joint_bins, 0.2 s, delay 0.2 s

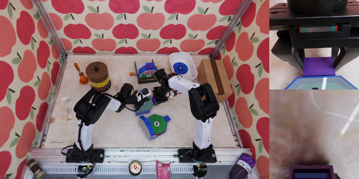R joints 25 117 80 -49 -15 102, 335 -100 27, -5 25 -97, -97 -24 -1, 45. L joints -35 116 50 35 36 22, 328 -46 54, 23 -88 -42, -97 -24 -3, 0. Camera -141 50 963, 51 -1 -86, 0 -100 1

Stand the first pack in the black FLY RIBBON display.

129 130 131 126 127 129 0 128 129 129 126 128 129 0
